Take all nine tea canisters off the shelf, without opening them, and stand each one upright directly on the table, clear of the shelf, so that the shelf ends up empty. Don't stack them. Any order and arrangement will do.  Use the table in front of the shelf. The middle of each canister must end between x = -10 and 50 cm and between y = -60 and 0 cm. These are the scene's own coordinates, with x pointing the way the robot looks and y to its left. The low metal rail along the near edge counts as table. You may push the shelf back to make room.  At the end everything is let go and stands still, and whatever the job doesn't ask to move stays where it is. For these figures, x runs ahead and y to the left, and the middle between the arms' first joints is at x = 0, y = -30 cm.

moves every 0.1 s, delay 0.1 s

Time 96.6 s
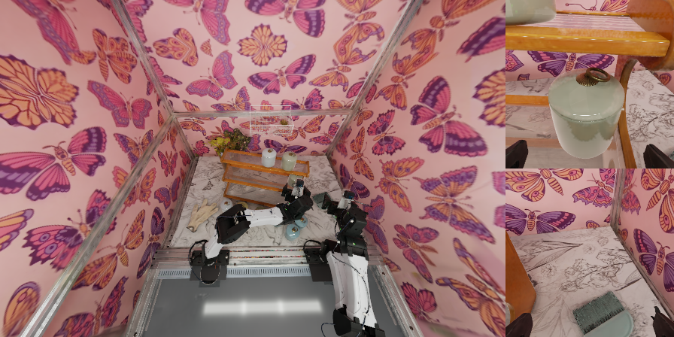C551 R606668338519526595598500480094 L558671357522520595597500477093

L498506499
L499502499
hold
hold
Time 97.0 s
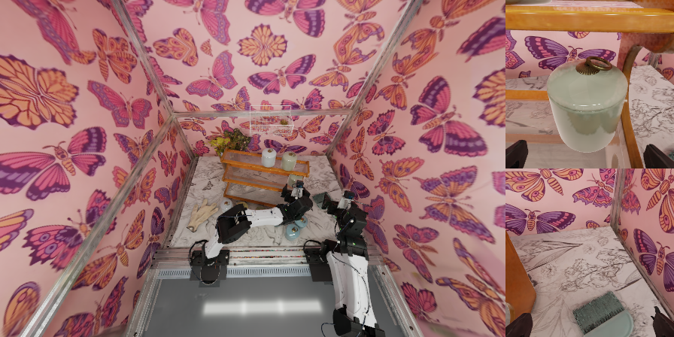C551 R606668338519526595598500480094 L558673357522521595597501477093

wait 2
L503497511
L506493521
L506491522
L507490523
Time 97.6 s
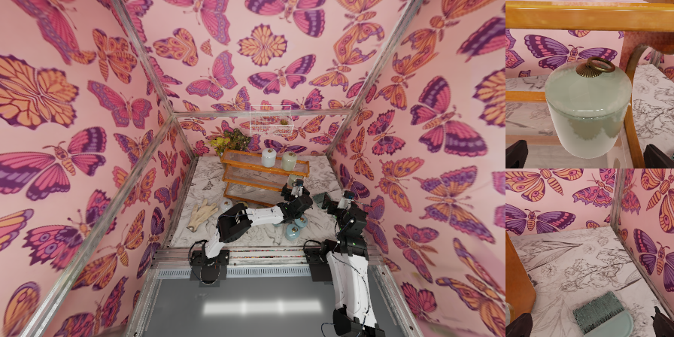C551 R606668338519526595598500480094 L558673360521522595598501478093

L508492519
L510493518
L508495515
L506495513
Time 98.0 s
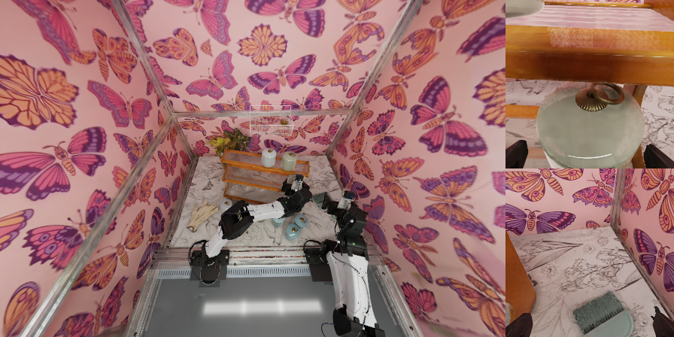C551 R606668338519526595598500480094 L559672367520522595598500479093

L506493511
L507492509
L506492506502502500464
L505493504502502501464
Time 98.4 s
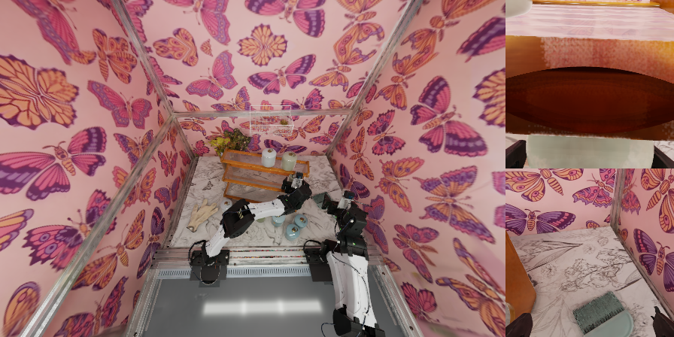C551 R606668338519526595598500480094 L560673370521523595598501478086

L504494503501502500481
L503493503502501500484
L503493502502501500484
L503493502501501500484
L502489501503501500490
L501485499504501499490
L501485500504501499490
